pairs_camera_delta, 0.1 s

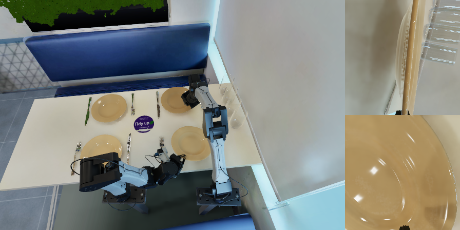R 84 -70 1144, -27 28 92, 59 80 -7, 0. L 58 212 926, 62 -36 70, 21 -78 -59, 3. Camera 972, -2 -55 -83

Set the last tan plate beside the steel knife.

R: position x=-7 y=-10 z=+3 rotation rx=+2.2 ry=+0.3 rz=+0.2 | L: position x=-18 y=+8 z=+22 rotation rx=+0.5 ry=-5.4 rz=-2.5 grip=-3
